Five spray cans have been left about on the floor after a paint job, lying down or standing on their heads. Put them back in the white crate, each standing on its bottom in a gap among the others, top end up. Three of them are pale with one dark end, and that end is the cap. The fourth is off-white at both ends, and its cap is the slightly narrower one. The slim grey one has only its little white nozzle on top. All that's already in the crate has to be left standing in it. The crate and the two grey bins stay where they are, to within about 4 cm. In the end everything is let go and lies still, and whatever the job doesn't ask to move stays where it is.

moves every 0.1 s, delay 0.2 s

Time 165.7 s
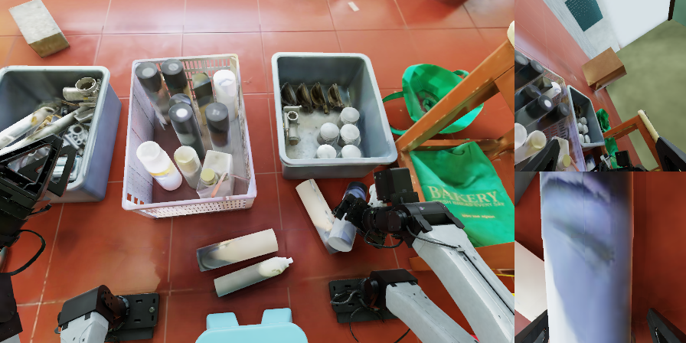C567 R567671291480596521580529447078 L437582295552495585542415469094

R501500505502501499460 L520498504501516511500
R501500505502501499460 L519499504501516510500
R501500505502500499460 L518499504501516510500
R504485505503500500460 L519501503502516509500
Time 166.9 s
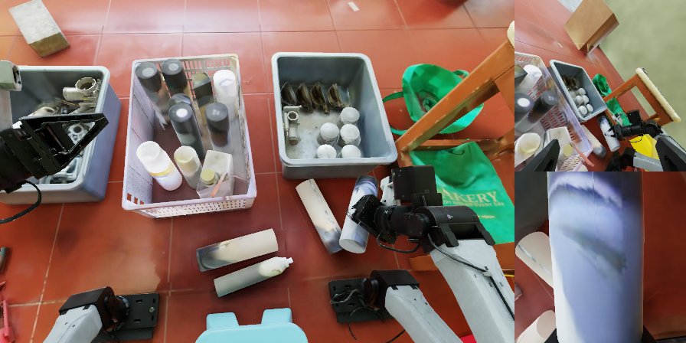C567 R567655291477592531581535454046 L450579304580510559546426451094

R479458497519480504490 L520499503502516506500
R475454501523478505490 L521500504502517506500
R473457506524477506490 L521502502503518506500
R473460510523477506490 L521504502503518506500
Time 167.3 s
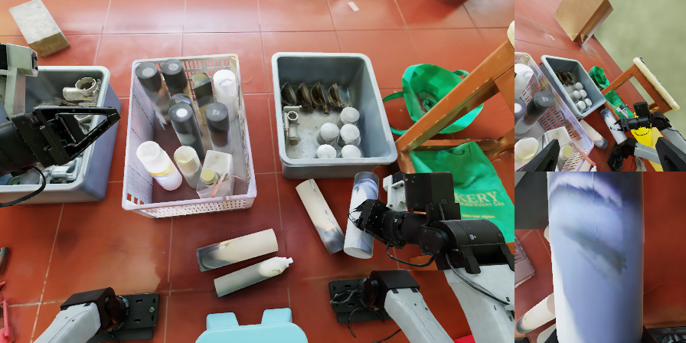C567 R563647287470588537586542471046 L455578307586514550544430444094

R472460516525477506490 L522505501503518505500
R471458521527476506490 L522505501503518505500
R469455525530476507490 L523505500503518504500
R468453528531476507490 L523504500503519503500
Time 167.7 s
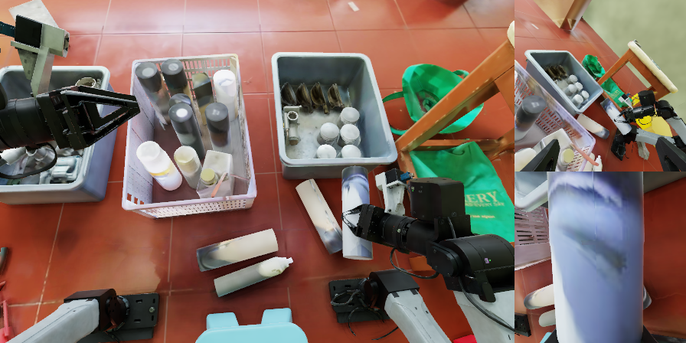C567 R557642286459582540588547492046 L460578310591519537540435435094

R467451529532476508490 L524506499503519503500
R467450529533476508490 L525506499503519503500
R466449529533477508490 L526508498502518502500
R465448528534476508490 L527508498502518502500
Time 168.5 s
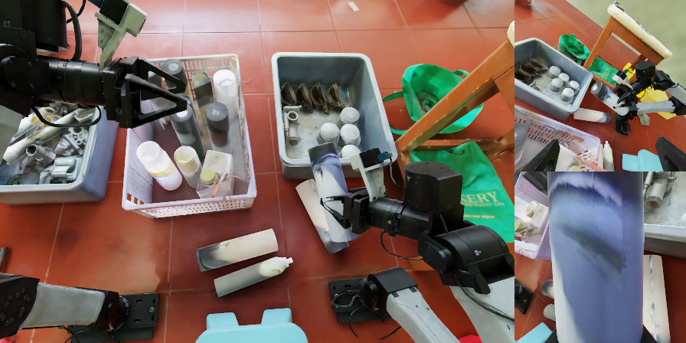C567 R540630295434561544575548546046 L478581317596527506520448417094

R465445521536476510490 L537515494500516500500
R465443519536477510490 L538515493499513500500
R473448516531482509490 L526510494499509500500
R474450514530482509490 L521508496499505499500
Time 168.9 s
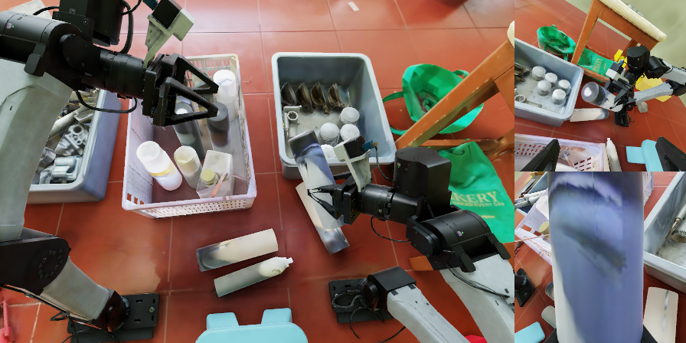C567 R532625299424551539562541567046 L491585317595529490506451413094

R474449514530482509490 L519507499
R478451511527485509490 L514508500
R480452510526486509490 L515505497
R483454508524488509490 L513499496
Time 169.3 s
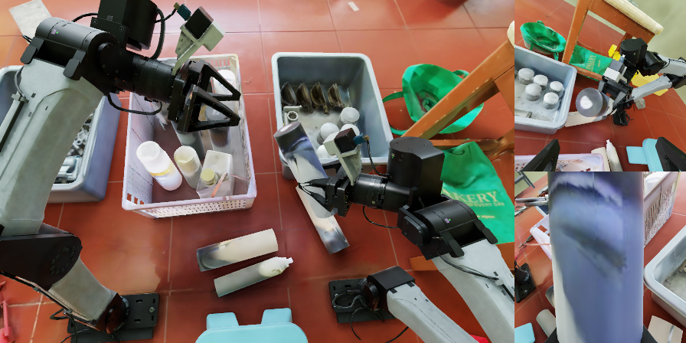C567 R526622302417544535551533579046 L498589316594530485502451413094

R483456508523488508490 L513499494
R485459506521490507490 L510498494
R488460505519492507490 L507497495
R491462504517494507490 L506497496
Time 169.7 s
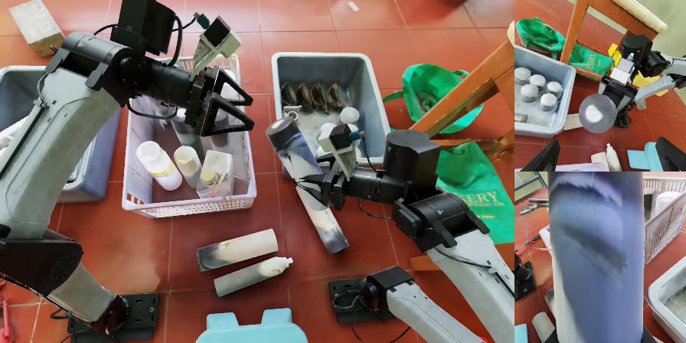C567 R524619303414539532544528585046 L503590316594530485502451413094

R492464504515495506490 L506499495
R493465504515495506490 L507499493
R493465504514496506490 L507499493
R493466503514496506490 L504497493
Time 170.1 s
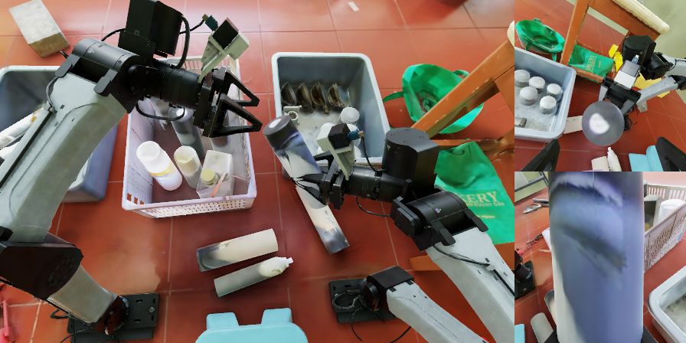C567 R523618303413538532543526587046 L505591316594529486502451413094

R493466504514496506490 L501496494
R493466504514496506490 L499496494
R493466504514496506490 L498496494
R493466504514496506490 L498497494
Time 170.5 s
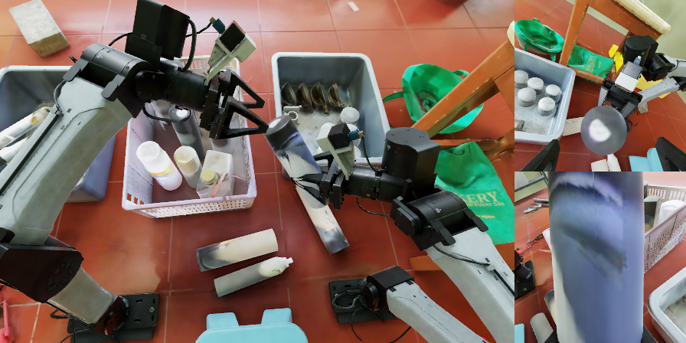C567 R523618303413538531542525587046 L507591316595529486502452412094

R493467503513496506490 L497497493
R494470503512496505490 L497497493
R496478502510497504490 L498497493
R497485502507498503490 L498497493
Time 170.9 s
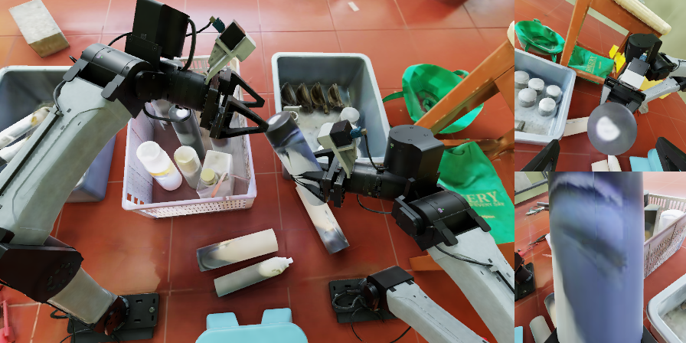C567 R522613303411534532540522589046 L507591316595529486502452412094

R498488502506499502490 L498497493
R498488502506499502490 L497497493
R498488502506499502490 L497497493
R498488502506499502490 L498497494
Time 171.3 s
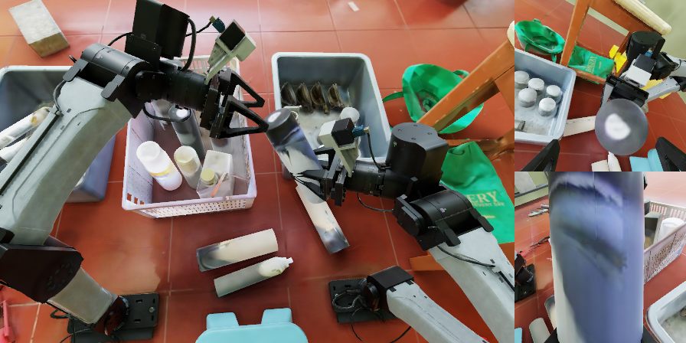C567 R522612303411533531539521590046 L507591316595529486502451413094

R498488503506499502490 L498498495
R498488502506499502490 L499499495
R498489502505499502490 L499499495
R499490502504500502490 L499499495
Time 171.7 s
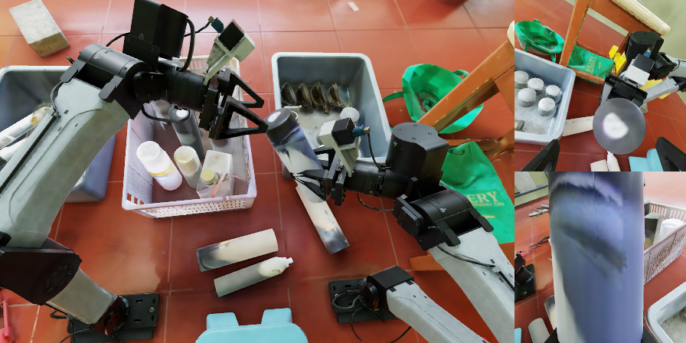C567 R522612303411532531539520590046 L507590315595529486502452413094

R499491502504500502490 L498498495
R499491502504500502490 L498498495
R499491502504500502490 L498498495
R499492501503500502490 L498498495
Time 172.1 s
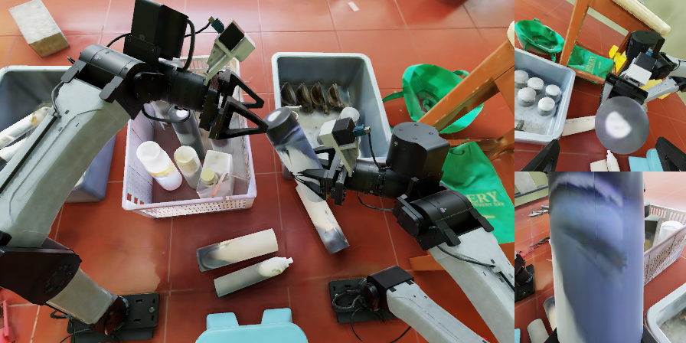C567 R521611303411532532539519590046 L507591315595529486503451413094

R499492501503500502490 L498498495
R499493501503500501490 L499498496
R499493501503500501490 L499498497
R499493501503500501490
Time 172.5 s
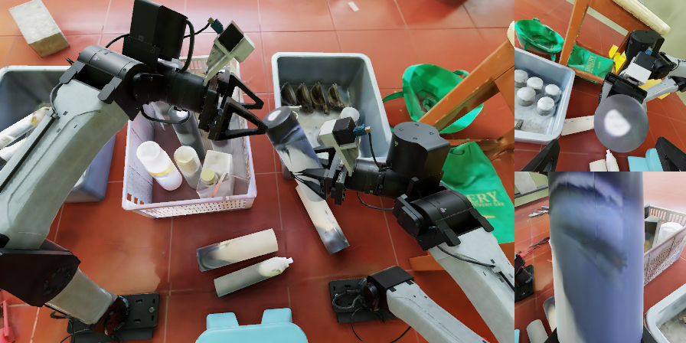C567 R521611304411531532539519590046 L506590315595529486503451413094

R500493501503500501490
R500493501503500501490
R500493501503500501490
R500493501503500501490
R500493501503500501490
R500494501503500501490
R500495501
R500496501
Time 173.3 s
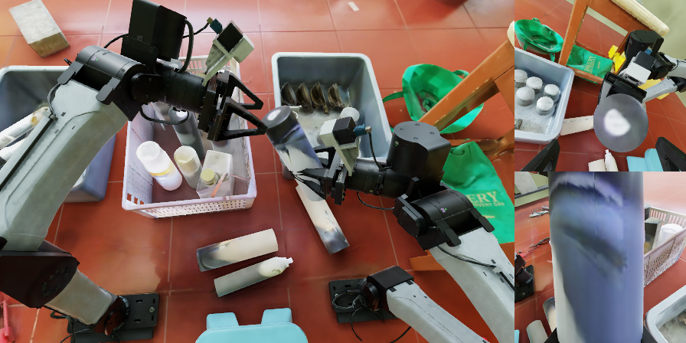C567 R521610304410531532538518591046 L506590314595529486502451413094

R500497500
R500498500
hold
hold
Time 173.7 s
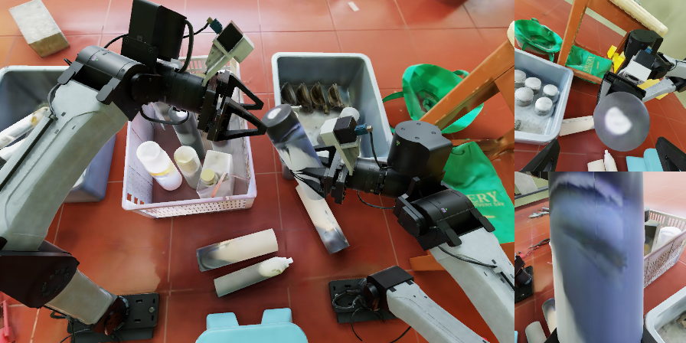C567 R521610304410530532538517591046 L506590314595528486502450413094

L509499497500500501486
L518498493500500501486
L525498491501500501492
L527498493
L522499499503497500500
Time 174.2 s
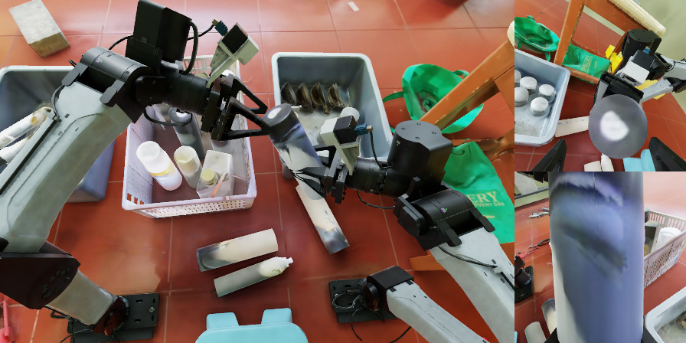C567 R521610304410530532538517591046 L510590311594528483500448414081

L519499503503496500500
L515500506503495500500
L514499506504496500500
L509500507503496500460
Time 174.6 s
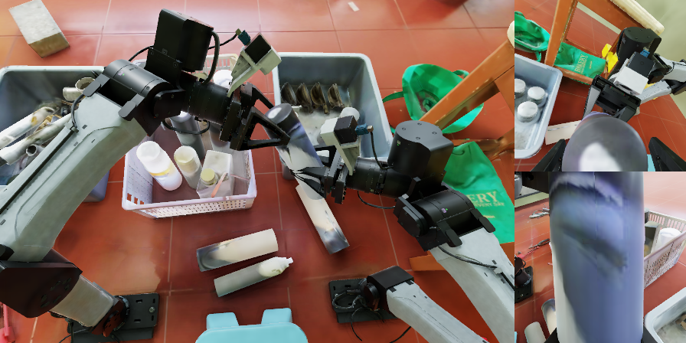C567 R521609304410530532538517591046 L516590308594528482499448415081

L506499507504497500460
L504500507503497500460
R501502502 L504498503502498500460
R501502502 L503498503502499500460
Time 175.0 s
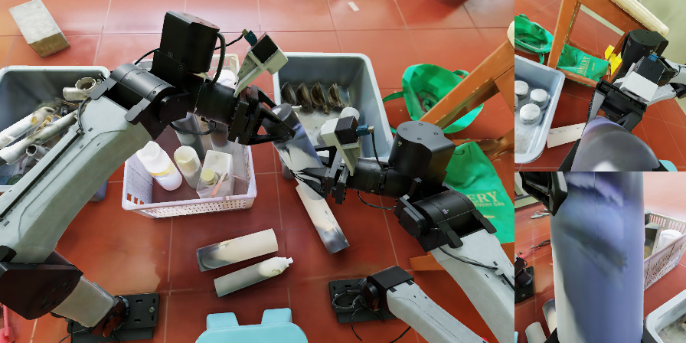C567 R521609303410529532537517591046 L518590309594529484501449414048

R501502501 L503498503502499500460
R501502501500500500540 L503494501503500499490
R501502501500500500540 L503490500503500497490
R501503501499500499537 L503485498504501496490
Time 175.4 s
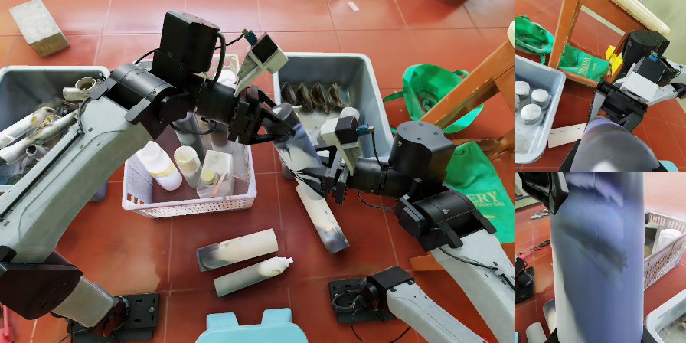C567 R521609303410529532538517591050 L518591310594529485502449414047

R501508500497501498500 L503481498506502494490
R502511501495501498500 L503476496507502493490
R502514501494502498500 L503473495508503492490
R515511496494502497500 L503474495508503492490
